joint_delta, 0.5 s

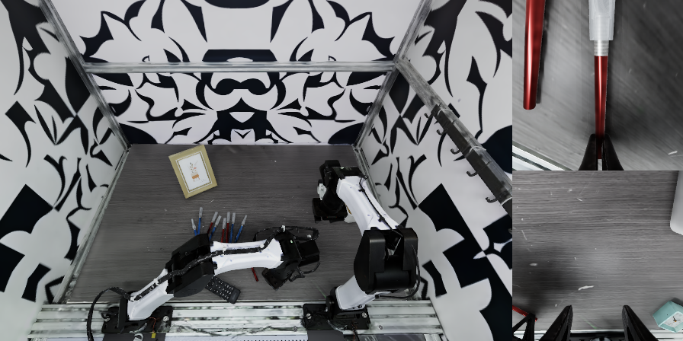R joints 3 90 73 -72 0 3, 274 -293 121, 0 0 -100, 0 -100 0, 45. L joints -76 135 111 -67 0 -116, 113 -128 14, -1 3 -100, 65 -76 -3, 7. Camera -121 -45 885, 63 -2 -78, -2 -100 1

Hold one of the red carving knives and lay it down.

R500500500500500500501 L503462537443494518493
